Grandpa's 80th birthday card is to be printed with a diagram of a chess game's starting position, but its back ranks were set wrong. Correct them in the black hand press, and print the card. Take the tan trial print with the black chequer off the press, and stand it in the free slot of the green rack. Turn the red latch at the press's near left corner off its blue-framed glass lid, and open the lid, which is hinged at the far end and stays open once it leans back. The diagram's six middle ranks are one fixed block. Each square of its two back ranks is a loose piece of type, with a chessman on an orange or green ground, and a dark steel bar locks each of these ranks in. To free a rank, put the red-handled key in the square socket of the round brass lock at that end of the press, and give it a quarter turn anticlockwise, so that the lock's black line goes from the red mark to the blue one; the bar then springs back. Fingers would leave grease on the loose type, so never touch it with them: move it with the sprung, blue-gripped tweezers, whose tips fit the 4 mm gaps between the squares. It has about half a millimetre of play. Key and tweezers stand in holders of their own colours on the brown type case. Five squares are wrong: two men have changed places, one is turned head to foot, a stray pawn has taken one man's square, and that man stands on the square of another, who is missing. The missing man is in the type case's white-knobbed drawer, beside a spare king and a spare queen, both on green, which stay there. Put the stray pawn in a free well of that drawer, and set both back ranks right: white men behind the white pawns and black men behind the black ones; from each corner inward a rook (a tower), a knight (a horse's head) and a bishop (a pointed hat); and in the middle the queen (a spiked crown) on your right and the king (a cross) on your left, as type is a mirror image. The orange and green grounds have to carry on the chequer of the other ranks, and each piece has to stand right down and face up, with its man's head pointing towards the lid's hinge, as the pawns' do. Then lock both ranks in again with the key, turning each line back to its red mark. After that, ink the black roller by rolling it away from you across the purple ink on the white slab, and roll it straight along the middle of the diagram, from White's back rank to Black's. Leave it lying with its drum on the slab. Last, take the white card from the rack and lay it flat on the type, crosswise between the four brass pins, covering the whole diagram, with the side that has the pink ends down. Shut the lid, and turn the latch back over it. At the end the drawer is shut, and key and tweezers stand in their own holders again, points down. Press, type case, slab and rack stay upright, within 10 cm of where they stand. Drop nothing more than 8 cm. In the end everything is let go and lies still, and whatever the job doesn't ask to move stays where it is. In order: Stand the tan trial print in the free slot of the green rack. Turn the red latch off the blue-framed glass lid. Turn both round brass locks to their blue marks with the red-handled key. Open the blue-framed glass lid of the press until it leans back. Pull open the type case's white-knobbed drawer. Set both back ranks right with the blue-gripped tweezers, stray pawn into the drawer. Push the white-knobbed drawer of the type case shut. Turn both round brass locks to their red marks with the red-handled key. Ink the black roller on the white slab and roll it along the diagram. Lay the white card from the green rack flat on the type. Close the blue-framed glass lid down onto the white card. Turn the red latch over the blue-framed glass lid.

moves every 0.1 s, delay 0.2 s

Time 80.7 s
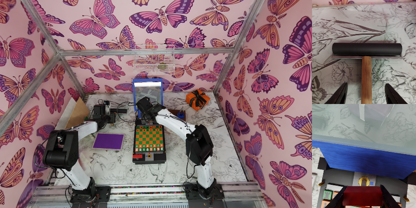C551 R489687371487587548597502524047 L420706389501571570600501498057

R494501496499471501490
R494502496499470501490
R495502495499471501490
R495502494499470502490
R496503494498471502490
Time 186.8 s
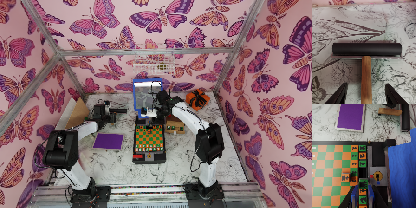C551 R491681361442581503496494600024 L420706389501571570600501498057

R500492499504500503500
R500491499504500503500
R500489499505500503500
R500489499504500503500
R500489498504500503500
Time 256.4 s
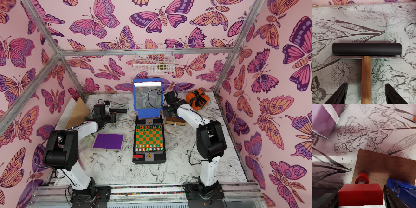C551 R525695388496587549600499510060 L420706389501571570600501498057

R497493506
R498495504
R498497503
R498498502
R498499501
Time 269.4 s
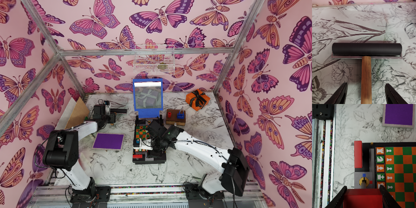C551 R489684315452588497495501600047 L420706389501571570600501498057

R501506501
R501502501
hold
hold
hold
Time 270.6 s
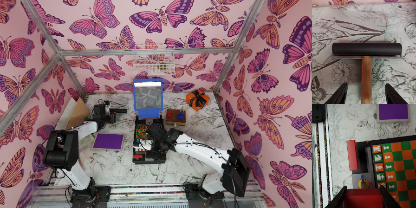C551 R489687315452588503509501600047 L420706389501571570600501498057

R504502507500530500490
R504502506500531500490
R505502506500531500490
R506502506501531500490
R507502505500531500490
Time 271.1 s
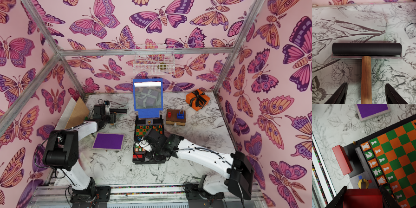C551 R489687316455588517537501593047 L420706389501571570600501498057

R507502505500531500490
R508502504500531500490
R508502504500531499490
R508503503500531499490
R509502503499531498490
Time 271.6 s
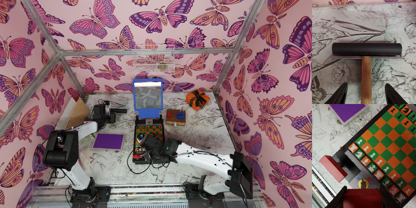C551 R490687316463587532568501574047 L420706389501571570600501498057

R509503503499531498490
R510503502499530498490
R510503501499530499490
R510503501499530499490
R510503500499531498490
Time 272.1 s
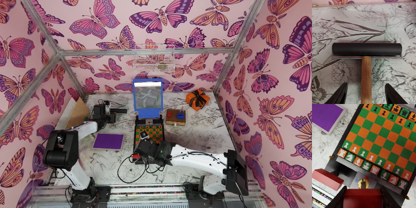C551 R491687317476587543588501548047 L420706389501571570600501498057

R511503499499531498490
R511503499499530498490
R511503498499530498490
R511502498499530498490
R507502498499530500490
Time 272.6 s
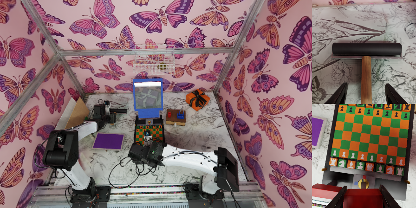C551 R492687317491587548599502516047 L420706389501571570600501498057

R504502498500530502490
R503502498500522502490
R503502498500514501490
R503502498500508501490
R501502498500507501490
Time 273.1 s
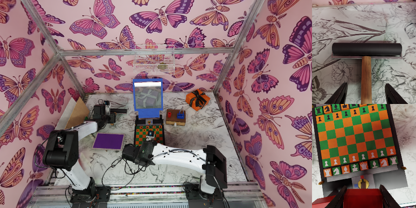C551 R492687316505588548599502487047 L420706389501571570600501498057

R501502499500506501490
R501502499499506501490
R501502499499506501490
R501502499499505501490
R500502498499504501490
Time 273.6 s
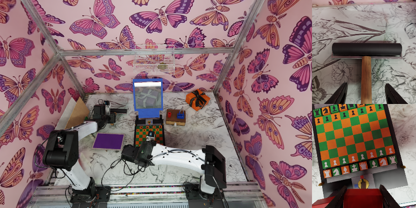C551 R492687316506587549599502484047 L420706389501571570600501498057

R500502499499503501490
hold
R498500499499497502490
R496498500499491503490
R498498499499488502490
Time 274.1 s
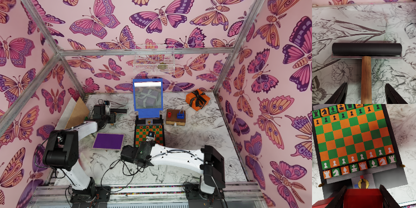C551 R492686316507587549598502482047 L420706389501571570600501498057

R500497499499484501490
R501493499498487500490
R502489499498489499490
R502485498498491498490
R503481498499492498490
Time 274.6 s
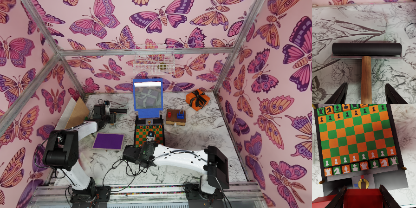C551 R492687316503587549599503489047 L420706389501571570600501498057

R500469500499490500490
R497458503500487501490
R494457511502480503490
R490457519504473506490
R490457525506469507490
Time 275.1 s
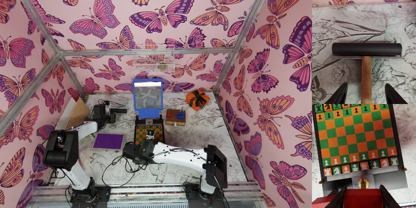C551 R492687317503589545600501491047 L420706389501571570600501498057

R490457530508467508490
R491463535511466507490
R491476532510464503490
R492485527509463500490
R492486525509462500490
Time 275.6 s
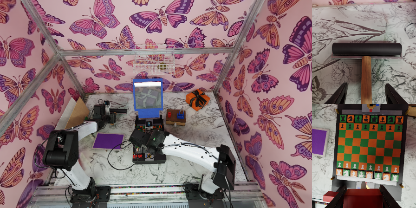C551 R491679325487590542598507516047 L420706389501571570600501498057

R492483525509462501490
R492481525510462502490
R492482525510462502490
R492482525510462502490
R491483525510463502490
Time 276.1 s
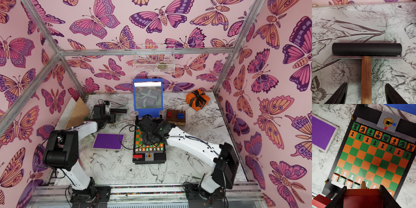C551 R491680335474590535588507546047 L420706389501571570600501498057

R489484526510463502490
R487483527511462503490
R488483526511462503490
R490483526511463503490
R491484524510463503490
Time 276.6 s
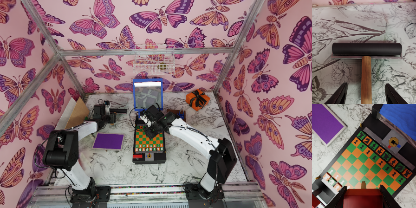C551 R491680345463590525570508571047 L420706389501571570600501498057

R493486522509463502490
R495487520509463502490
R496488520508463502490
R497490520508463502490
R497492523508463502490
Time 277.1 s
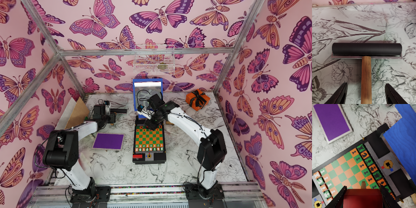C551 R489679356455588514544508590047 L420706389501571570600501498057

R498495522507465502490
R499494514507470502490
R500493509507475502490
R499491506508478503490
R497489509509480504490
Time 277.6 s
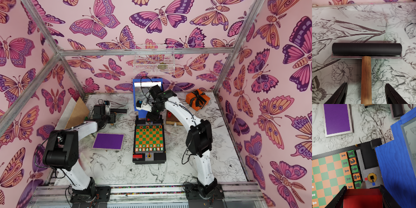C551 R488680367452588502516507598047 L420706389501571570600501498057

R498491509508483503490
R499495506508486503490
R499497504508489503490
R498497503508490503490
R499498503508491503490
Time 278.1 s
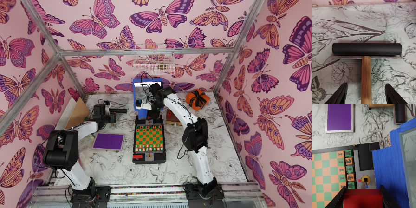C551 R487681370451587499505504600047 L420706389501571570600501498057

R499496502508491503490
R500497501507491503490
R499492501507492503490
R500492501507492503490
R500492501507492502490
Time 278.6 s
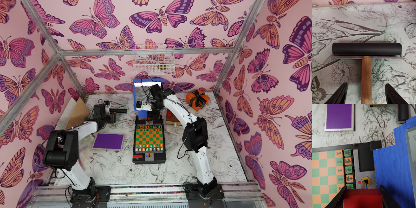C551 R487683370451587498504504600047 L420706389501571570600501498057

R500492501507492502490
R500492500507492502490
R500492500507492502490
R501492500507493502490
R501493501506494502490
R501493501505495501490
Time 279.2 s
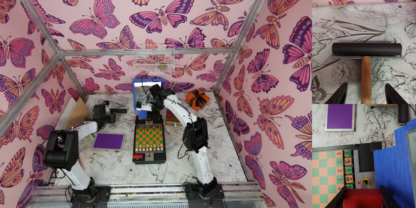C551 R486683370450587498501503600047 L420706389501571570600501498057

R500493502504497501490
R500493501
R500493501
R500494501
R500495501
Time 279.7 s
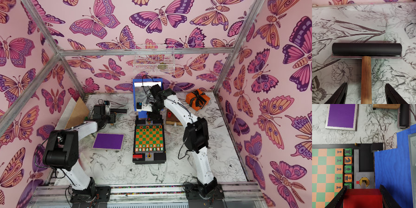C551 R486683371450586499496499600047 L420706389501571570600501498057

R500496501
R500498501
hold
hold
hold
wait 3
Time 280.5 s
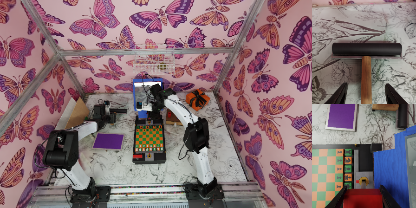C551 R487682371449586500496498600047 L420706389501571570600501498057

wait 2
R500502500
R501504500499501499490
R501505500
R501507501
R501508501498500499490
R500509501
R500511501
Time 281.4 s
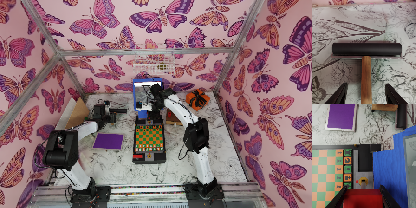C551 R487681371449586500496498600047 L420706389501571570600501498057

R499513501
R499515500
R500517500
R500517499497500498490
R501517498497500498490
R501514498497500498490
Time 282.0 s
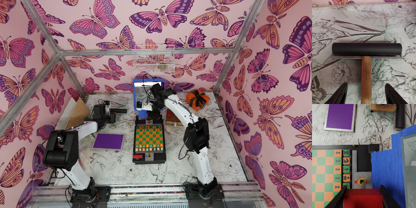C551 R486681372449586501497497600048 L420706389501571570600501498057

R501515498497500498490
R501514498497500498490
R501514498497500498490
R500512499
R500510500
R500509500
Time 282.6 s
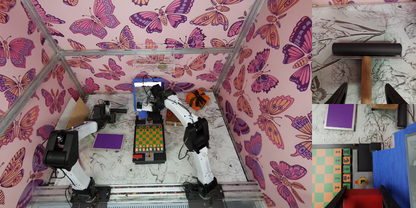C551 R487683371449586500497498600048 L420706389501571570600501498057

R500508500
R500508500
R500506500
R500505500
R500503500
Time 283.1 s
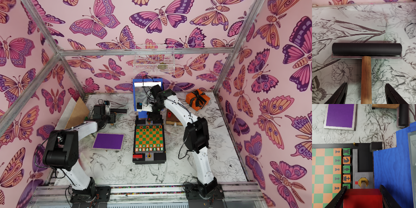C551 R487684371449586499497499600048 L420706389501571570600501498057

hold
hold
hold
R500500504502504500490
R499500508504508501490
R499500509505515501490
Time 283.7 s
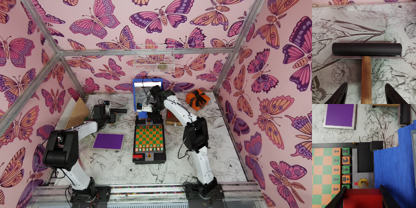C551 R487686371450586498497500600048 L420706389501571570600501498057

R500500510505521501490
R501499510504525500490
R501500510503528499490
R502500510503529499490
R503500510503530499490
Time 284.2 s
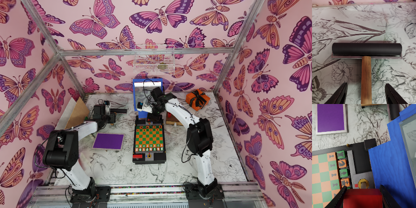C551 R487686371449585508516500599048 L420706389501571570600501498057

R504500510502530499490
R504500509502530499490
R505500508501531500490
R506501508502531500490
R507501507501531500490
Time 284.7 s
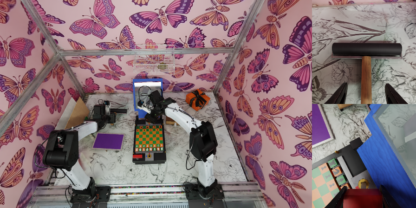C551 R487686372455586524546500589048 L420706389501571570600501498057

R507501507501531499490
R508501506501531499490
R508501505501531499490
R509502504501531499490
R510502503501531499490
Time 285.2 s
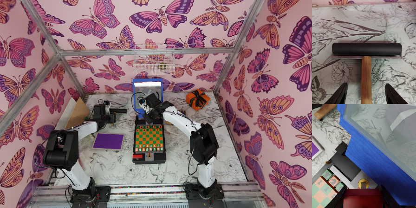C551 R488686372464586536570500571048 L420706389501571570600501498057

R510502503501531499490
R510502502501530499490
R511502501500530499490
R511502501500530498490
R511502500499530498490
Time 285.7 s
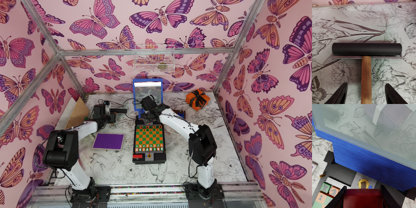C551 R488686372479586547591500541048 L420706389501571570600501498057

R511503499499531497490
R512503498499530497490
R512503497499530497490
R509502498499528500490
R506501499500527501490
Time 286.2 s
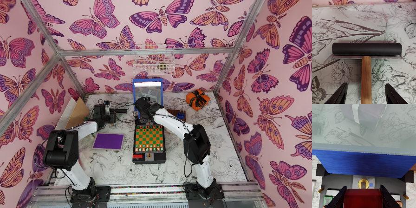C551 R489686372494586551599500512048 L420706389501571570600501498057

R504501500500522502490
R504501499500515501490
R503501500500509501490
R502501500500506500490
R502501500500505500490
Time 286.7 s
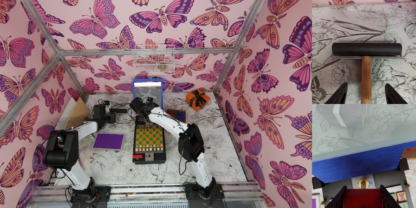C551 R490686372507586550599501485048 L420706389501571570600501498057

R502501500501504500490
R502501500501504500490
R502501500500504500490
R502501500500503500490
hold
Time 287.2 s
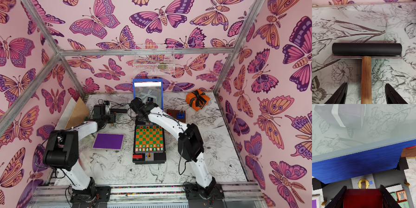C551 R490686372508586550598501483048 L420706389501571570600501498057

hold
hold
R497499500500496502490
R495497501501490503490
R497497500500486501490
R498496499499483500490
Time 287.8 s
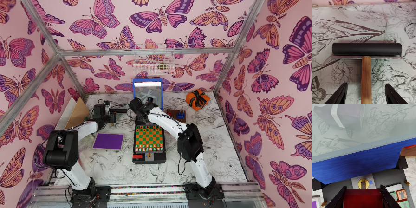C551 R490686372509586551598501481048 L420706389501571570600501498057

R500492499498486499490
R502489498498488498490
R502486496498490498490
R503482495498491497490
R505467493499491498490
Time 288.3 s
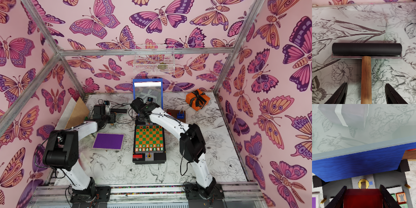C551 R490686372505586551599502488048 L420706389501571570600501498057

R509453490501492498490
R522449486503493499490
R535453482504494499490
R535458484506494500490
R539465496507495501490
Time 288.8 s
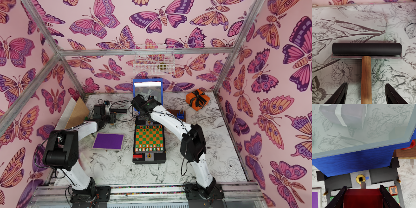C551 R493680370505587548599501488048 L420706389501571570600501498057

R539474506507495501490
R539482511507495500490
R537484517507494500490
R533482521508493501490
R531482524509492501490
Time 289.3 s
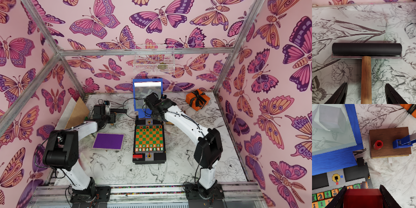C551 R511676369509587548598500482048 L420706389501571570600501498057

R523486531508491501490
R514489535508490500490
R506490537507490500490
R500493532506490499490
R497493530506490499490
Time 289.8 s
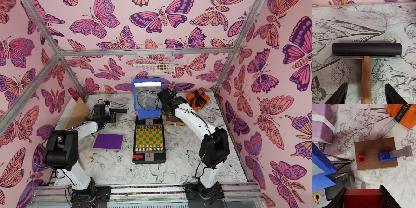C551 R524678378510586550598501479048 L420706389501571570600501498057

R496490527507490499490
R496487526507490499490
R497486525507491499490
R497486522507491499490
R497487516507492499490
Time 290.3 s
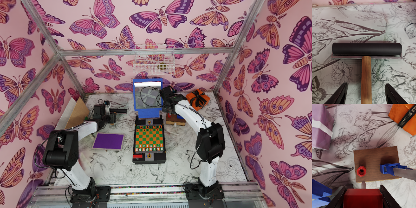C551 R525682385510587549598501480048 L420706389501571570600501498057

R496489512506492499490
R496491510506492499490
R497495508505492498490
R497496507504492498490
R498494506504492498490
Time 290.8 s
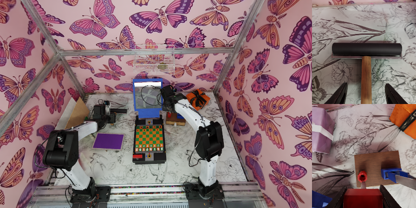C551 R526682388509586550598501480048 L420706389501571570600501498057

R498492507504492498490
R498492507504492498490
R498492506504492498490
R498492506504492498490
R498492505503493498490
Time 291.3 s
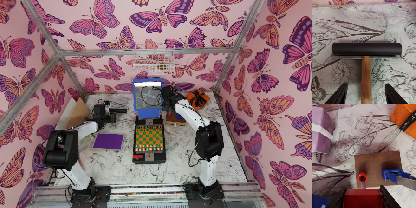C551 R525683388509586551598501480048 L420706389501571570600501498057

R499492503503494498490
R499492502502495499490
R499493501502497499490
R500493500
R500493499
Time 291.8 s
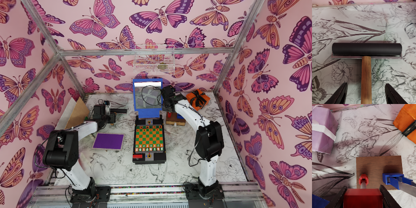C551 R525683390507585553599500486048 L420706389501571570600501498057

R500494499
R500494499
R500495499
R500497499
hold
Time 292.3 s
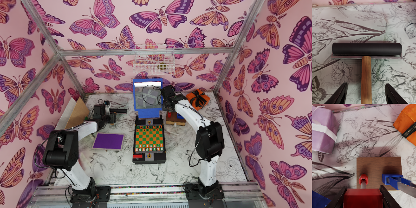C551 R525682390507584554599500488048 L420706389501571570600501498057

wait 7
R500501500499498500490
R499501500499495501490
R498502500499493501490
R498502500498491501490
R498502500498490501490
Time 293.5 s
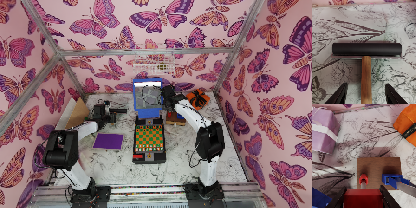C551 R525681390506584554599500489048 L420706389501571570600501498057

R497502501499489501490
R496502501499488501490
R495503500499488501490
R496502501499488500490
R497502501499489500490
